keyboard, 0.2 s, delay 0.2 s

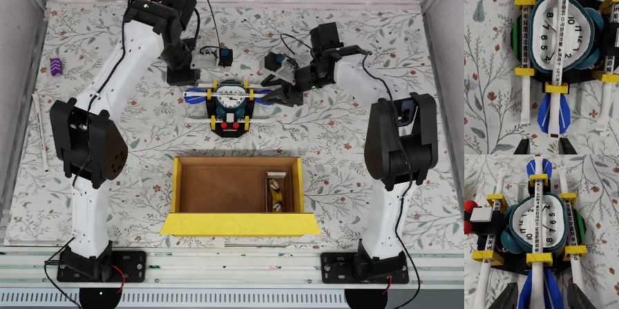R 92 797 432, -81 58 1, 5 6 100, 45. L -83 746 440, 26 96 8, 2 7 -100, 22. Camera 867, 1 95 31, 100 -1 0

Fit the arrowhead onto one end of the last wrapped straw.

R> d8 r6 w1 k2 e4 l2 L> a27 f7 s2
